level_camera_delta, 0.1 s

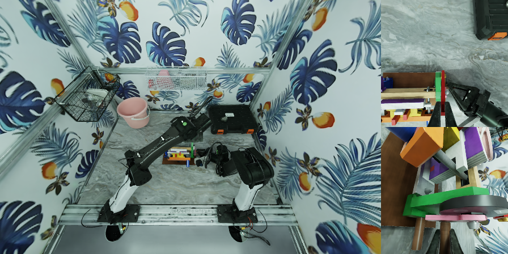R 57 752 400, -77 32 55, 0 -87 50, 12. L 20 595 407, 8 86 50, 100 -8 -1, 6. Camera 808, 0 78 63, 100 0 0

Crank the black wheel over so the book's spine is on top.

R500498501502500500488 L501503500499500501499
